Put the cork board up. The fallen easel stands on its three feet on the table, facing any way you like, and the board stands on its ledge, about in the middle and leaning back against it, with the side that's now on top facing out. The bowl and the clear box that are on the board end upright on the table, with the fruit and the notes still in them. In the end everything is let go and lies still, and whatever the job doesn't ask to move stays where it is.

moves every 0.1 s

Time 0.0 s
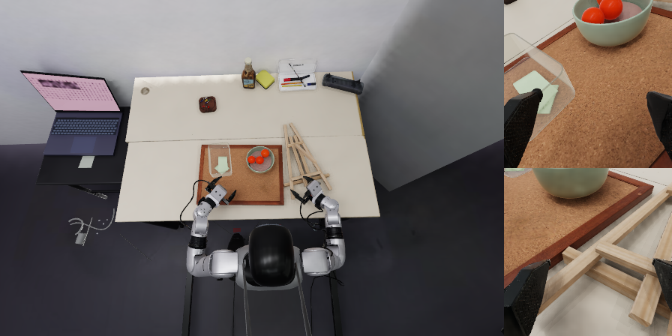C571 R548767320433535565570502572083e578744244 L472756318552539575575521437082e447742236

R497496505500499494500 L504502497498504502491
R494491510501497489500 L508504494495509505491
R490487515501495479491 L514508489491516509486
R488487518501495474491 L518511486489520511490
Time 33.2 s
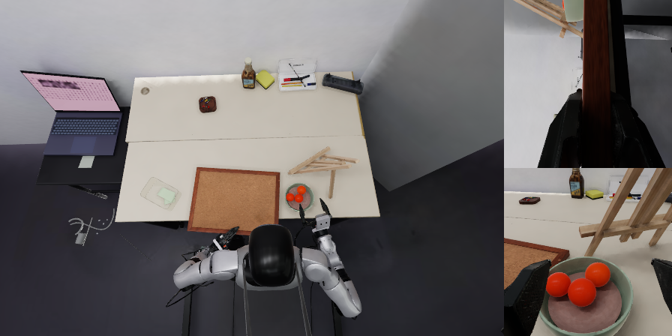C571 R556746296474508596597500526082e579727208 L484775273574502567499600497016e441733226

L497500503
L498500502
L499495501
L499491500
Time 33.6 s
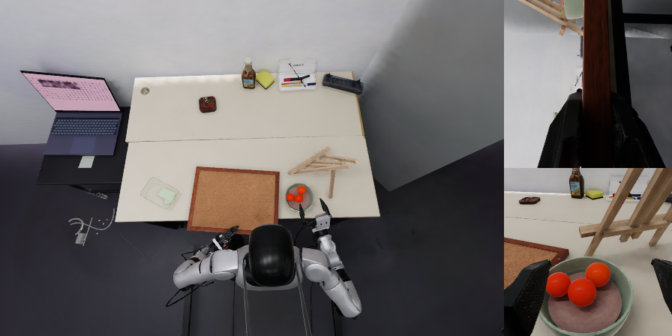C571 R556746296474508596597500526082e579727208 L483774273574503567499600496016e440732226

L500485501
L501481501
L502480501
L503481501503500499490
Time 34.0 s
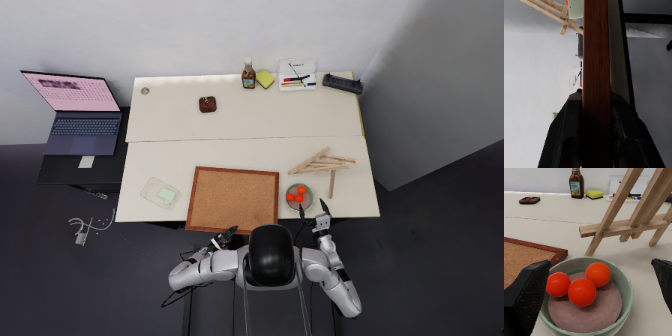C571 R556746296474508596597500526082e579727208 L483771273574506567497600494016e438728225

L503485502504500498490
L502489503504500498490
L502491503504500497490
L502492502503500498490
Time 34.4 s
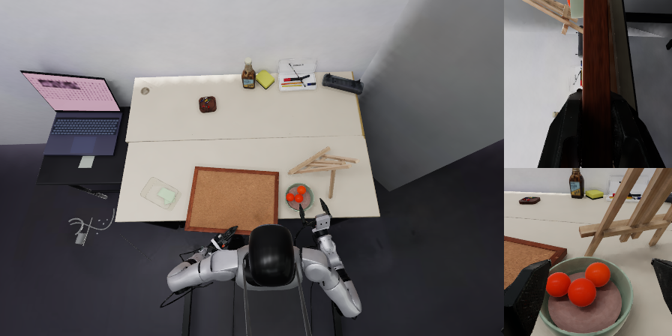C571 R556746296474508596597500526082e579727208 L483770273573507568497600494016e438727224

L502492502503500498490
L502493502504501498490
L501494502503501498490
L501496501
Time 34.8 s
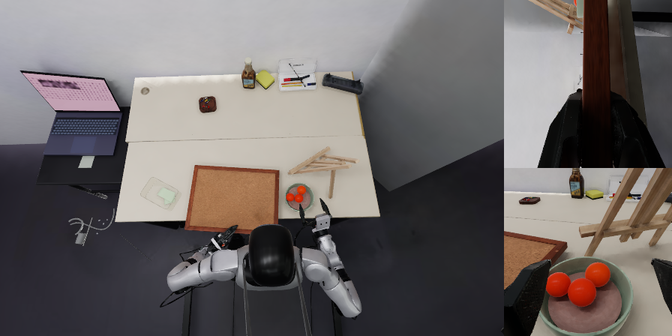C571 R556746296474508596597500526082e579727208 L483768273573504568499600496016e437727225

hold
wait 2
L500493501501499497490
L499487503501497494490
L503475510501497487490
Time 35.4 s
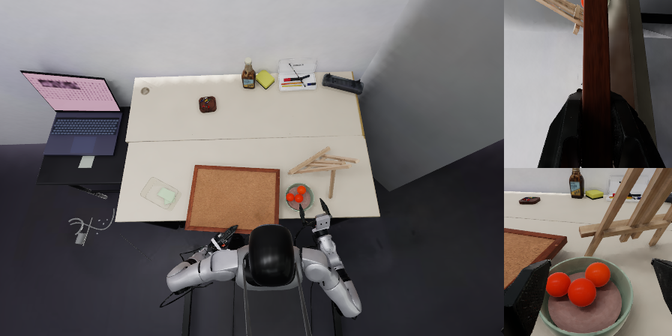C571 R556746296474508596597500526082e579727208 L483765274573500569503600497016e437726225

L507467516500498483490
L516462520500502480490
L521462522499505480490
L526464522497508482490
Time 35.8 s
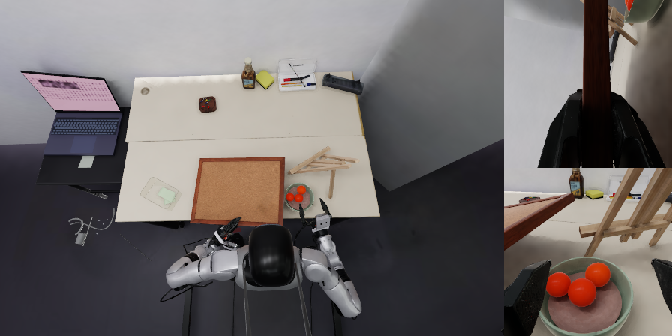C571 R556746296474508596597500526082e579727208 L488753281573484566524597498016e437726228

L528466521496509482490
L530466521496511483490
L531466521496511483490
L532467519495513484490
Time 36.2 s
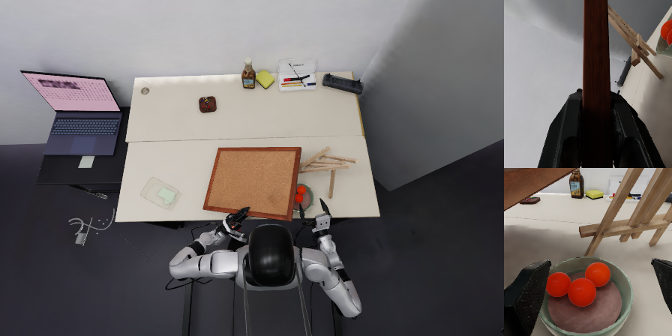C571 R556746296474508596597500526082e579727208 L497743288576473559539592493016e437730234

L533468518494514484490
L533468518494515485490
L533468517493515485490
L533468517493515487490
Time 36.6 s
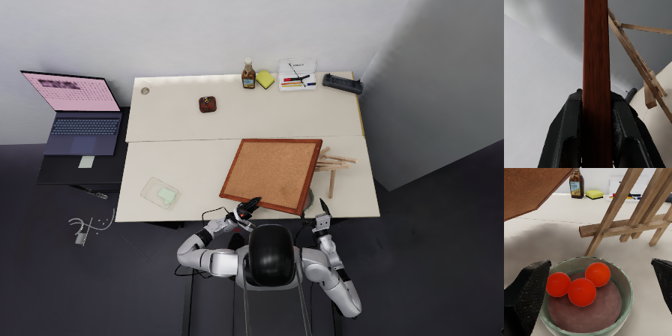C571 R556746296474508596597500526082e579727208 L510730297579460547553582480016e442735246

L533467517493515487490
L533466516493515487490
L533466515493516488490
L532466515493516489490
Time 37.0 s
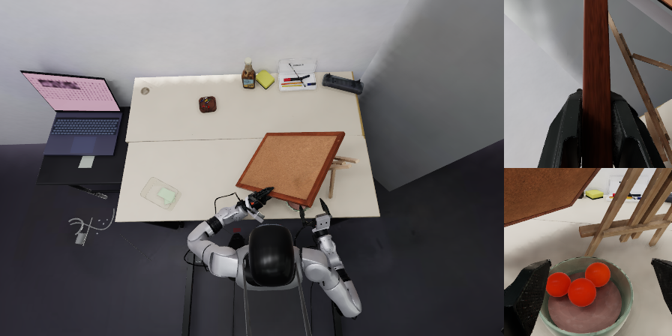C571 R556746296474508596597500526082e579727208 L522720303580453537559572465016e450738258

L533465514493517489490
L534464513493517489490
L534464512493517489490
L533463511492517490490
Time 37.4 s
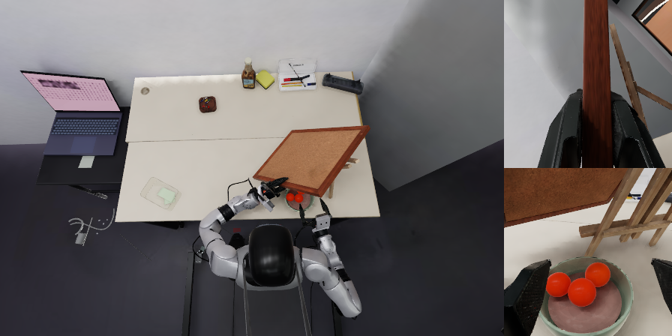C571 R556746296474508596597500526082e579727208 L534710309580447528559562448016e461736270

L532463510492518490490
L530464508492518490490
L528465506492518489490
L519471504493515490490e535492510
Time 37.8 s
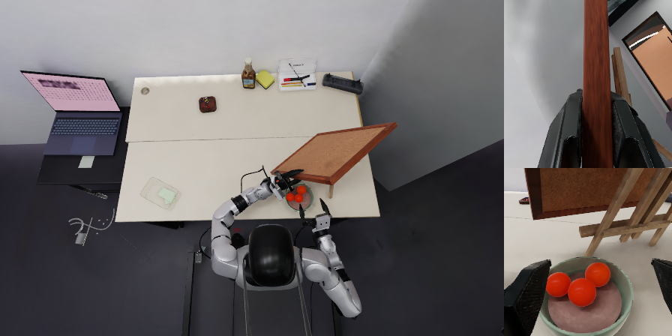C571 R556746296474508596597500526082e579727208 L546701313579442520553549431016e473733277

L513476503495513490490
L505480500498510491490
L500481499500508491490
L499483495502506493490
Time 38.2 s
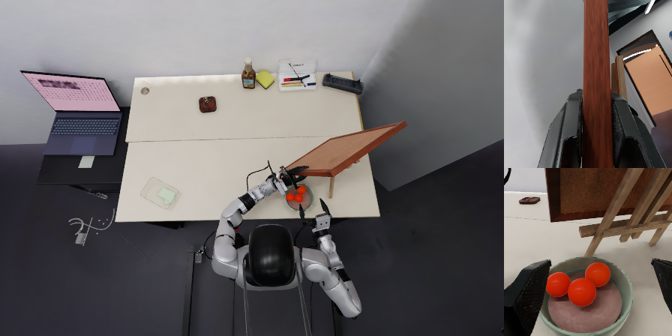C571 R556746296474508596597500526082e579727208 L549700315578439517549541423016e480732278

L499484494503504494490
L498484493504503495490
L498484492504503495490
L499484492504504496490
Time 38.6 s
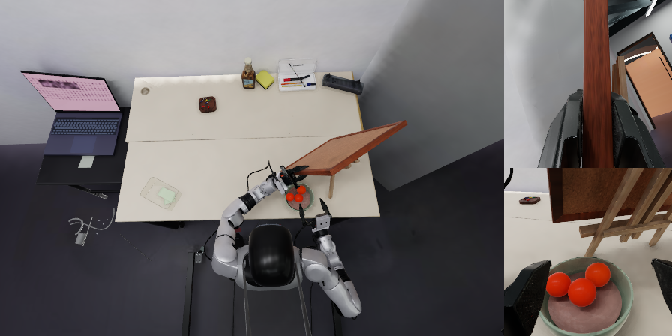C571 R556746296474508596597500526082e579727208 L549699315577438517549540423016e481732278

L499484492504504496490
L499488494503503496490
L499494497
L500497499
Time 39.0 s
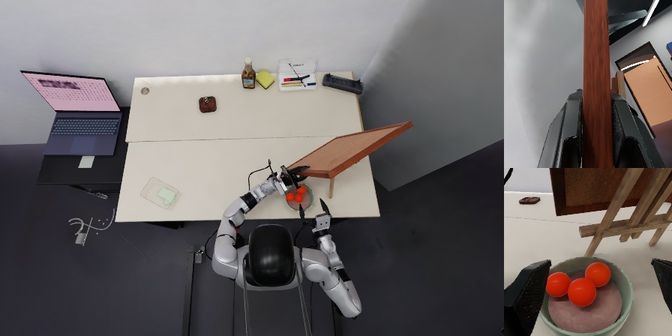C571 R556746296474508596597500526082e579727208 L549696314575435513548540422016e482732279

hold
hold
hold
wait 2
L503505495
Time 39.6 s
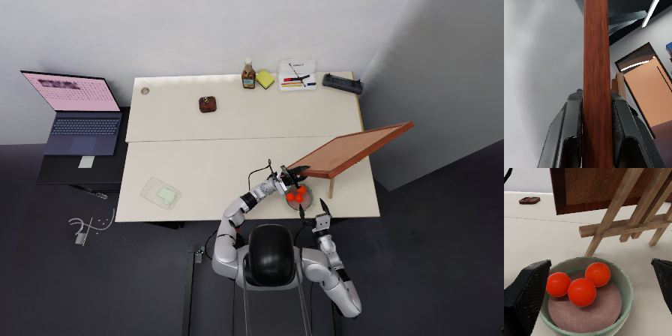C571 R556746296474508596597500526082e579727208 L549696314575435512548540422016e482731279

L507510490499500501490
L510514487
L512517485
L509517490
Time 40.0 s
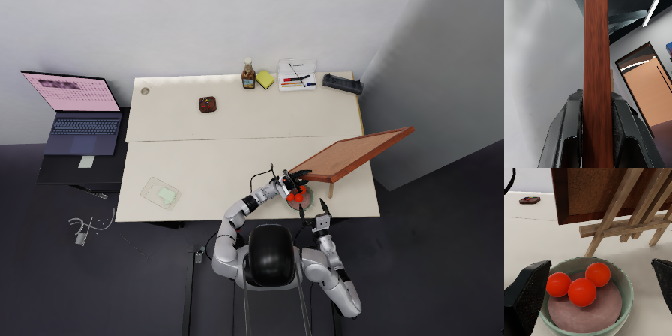C571 R556746296474508596597500526082e579727208 L551698311575435513548539422016e482733277

L504516495500500501490
L502516500
L500517501
L501512499
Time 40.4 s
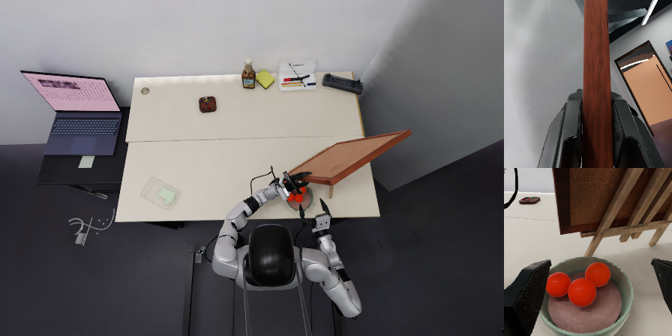C571 R556746296474508596597500526082e579727208 L552703311575435513548540422016e484735276

L500507500
L501504499
L501504499
L501503500
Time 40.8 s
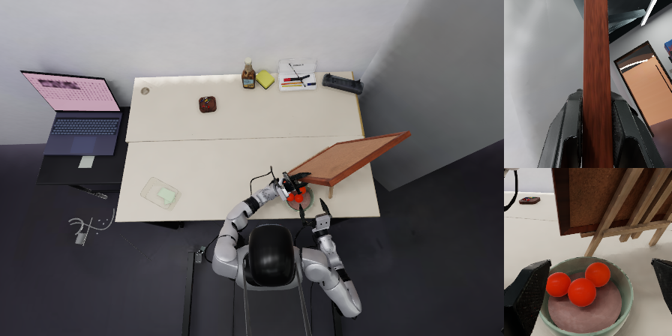C571 R556746296474508596597500526082e579727208 L552704310575435513548540422016e485735276

L501503500
L501503500
L501503500
L501503500
L501503500
L501503500
L501502501
L501502501
L501502501
L501502501
L501502501
hold
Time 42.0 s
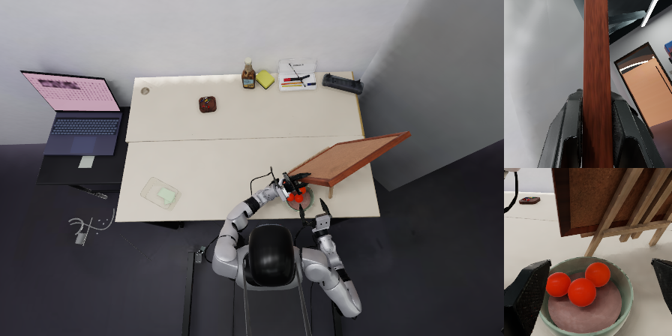C571 R556746296474508596597500526082e579727208 L551704310575435513548540422016e485735276

hold
hold
L501501501499500501535
L500501501499500501535
L500500499500501500527
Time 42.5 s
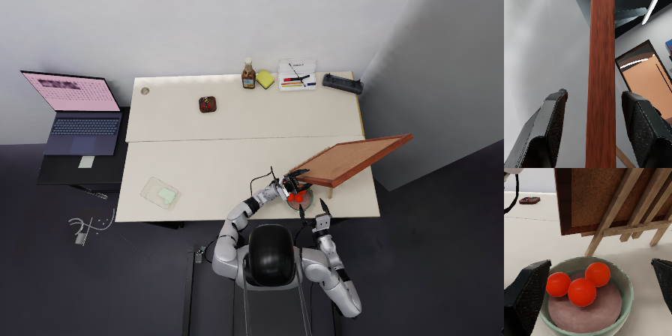C571 R556746296474508596597500526082e579727208 L552705311575436514548539421046e485735276

L499499498501501500507
hold
hold
hold
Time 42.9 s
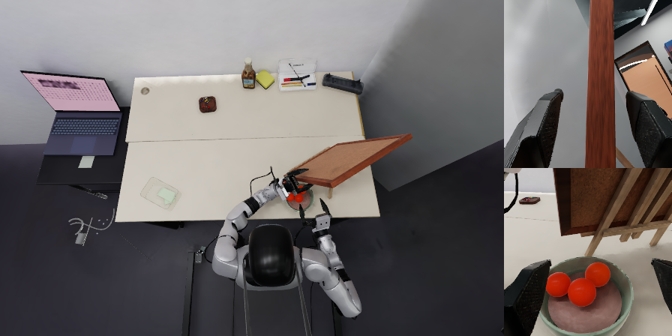C571 R556746296474508596597500526082e579727208 L552704310575435513548539421049e484735276

L494500496501500500508
L488500492501500500508
L480500487501500500513
L477499483501501500509
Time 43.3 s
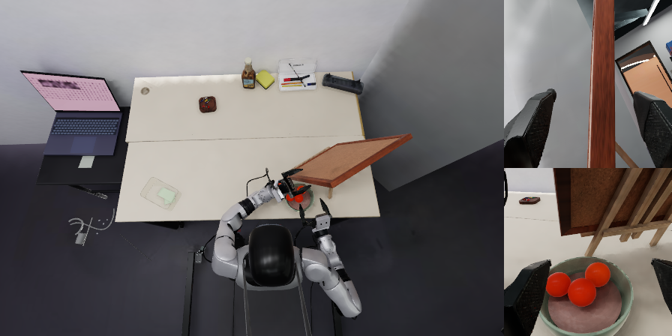C571 R556746296474508596597500526082e579727208 L546705308575435514548539422062e478737274

L476497478501502500513
L474497480501501500509
L479497481501501500513
L482498485501500499509
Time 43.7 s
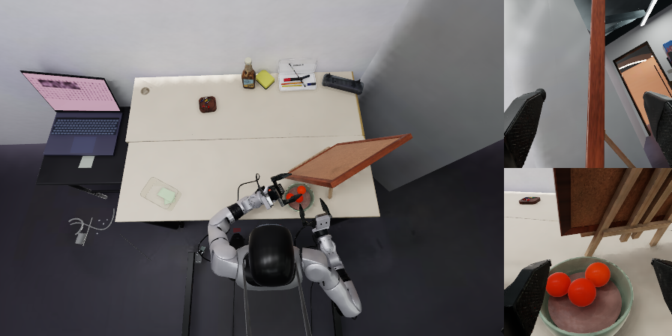C571 R556746296474508596597500526082e579727208 L537705302575435514548539421079e467739271

L490498491501500499505
L496499496
hold
hold
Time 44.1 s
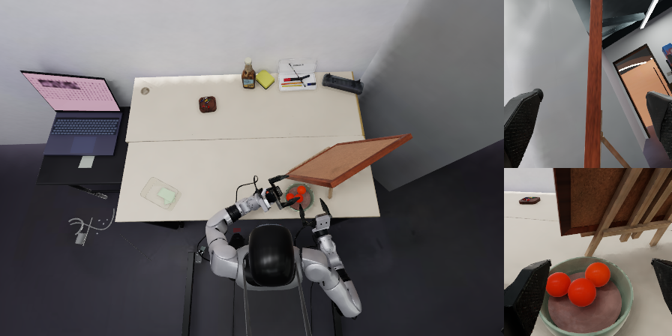C571 R556746296474508596597500526082e579727208 L536704301575435513548539421081e465739270

hold
hold
hold
hold
hold
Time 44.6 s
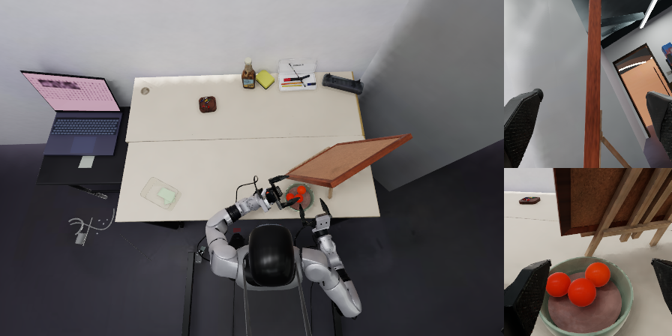C571 R556746296474508596597500526082e579727208 L536704300575435513548539421081e465739270

hold
hold
hold
hold
